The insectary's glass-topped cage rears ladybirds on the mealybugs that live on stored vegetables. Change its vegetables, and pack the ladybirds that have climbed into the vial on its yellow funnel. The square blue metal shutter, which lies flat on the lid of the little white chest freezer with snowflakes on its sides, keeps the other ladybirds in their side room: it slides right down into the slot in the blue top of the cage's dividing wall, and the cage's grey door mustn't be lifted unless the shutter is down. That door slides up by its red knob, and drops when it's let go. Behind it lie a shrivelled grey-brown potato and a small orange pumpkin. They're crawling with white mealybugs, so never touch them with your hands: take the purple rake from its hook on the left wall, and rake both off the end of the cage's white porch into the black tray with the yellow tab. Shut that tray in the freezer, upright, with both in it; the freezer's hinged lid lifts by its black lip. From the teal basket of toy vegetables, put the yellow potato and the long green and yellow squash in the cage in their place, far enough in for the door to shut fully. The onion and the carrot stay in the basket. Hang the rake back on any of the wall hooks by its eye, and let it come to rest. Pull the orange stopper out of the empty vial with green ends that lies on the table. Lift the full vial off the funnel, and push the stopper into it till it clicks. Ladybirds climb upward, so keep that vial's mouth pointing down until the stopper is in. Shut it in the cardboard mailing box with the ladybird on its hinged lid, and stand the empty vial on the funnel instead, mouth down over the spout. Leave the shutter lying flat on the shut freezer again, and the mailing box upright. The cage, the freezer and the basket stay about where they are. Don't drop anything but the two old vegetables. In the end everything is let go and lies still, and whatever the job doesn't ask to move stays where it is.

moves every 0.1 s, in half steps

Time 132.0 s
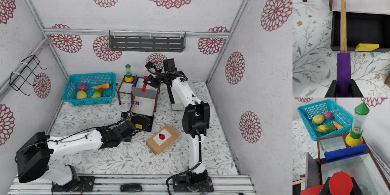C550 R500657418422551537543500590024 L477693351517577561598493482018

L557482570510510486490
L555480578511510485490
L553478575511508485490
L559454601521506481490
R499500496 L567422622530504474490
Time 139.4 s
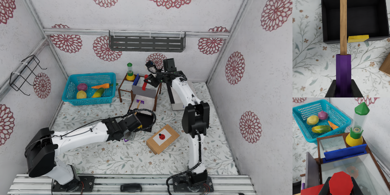C550 R501657420425551541548500588024 L480689347512587547596501473018

L498514497499500506490
L499514498499500506490
L499514498
L497514500499498506490
L497514500
L497512500
L497514500499500506490
L497514500499500506490
L497514500497500507490
L497514500497500507490
L504522517493500507490
L514530534489500508490
L524532552489500505490
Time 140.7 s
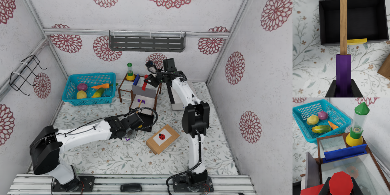C550 R501657420425551541548500588024 L482690350511588546597501474018

L523532560492500503490
L520526559498502501490
L521522561504504499490
L520516567509506499490
L516514572513504498490
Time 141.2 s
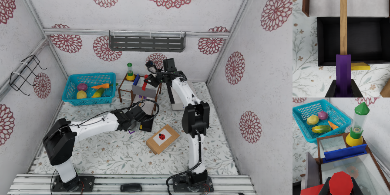C550 R501657420425551541548500588024 L485693362511588546597501475017

L511506575518504497490
L508502577519504496490
L508500580520504498490
L510498584519502499490
L513502584514504500490
